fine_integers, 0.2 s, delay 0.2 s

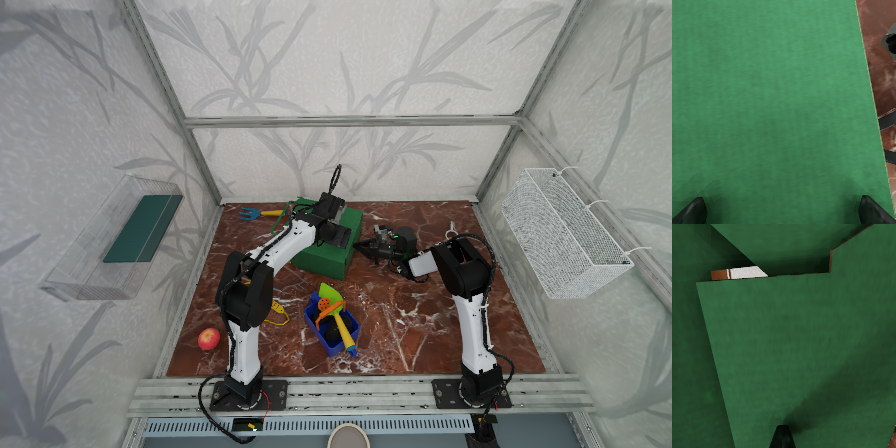R 454 -10 68, 32 93 -15, -7 -13 -99, 0. L 450 67 139, 52 -24 -82, -43 -91 0, 84. Camera -133 63 882, 65 0 -76, -1 -100 -1
45352,-1003,6813,-16973,3074,-2302,0,45010,6743,13902,28123,-6282,8800,8370

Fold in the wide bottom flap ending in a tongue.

46066,-35,7240,-16921,2985,-2443,0,44504,6447,12547,28374,-6336,8246,8461
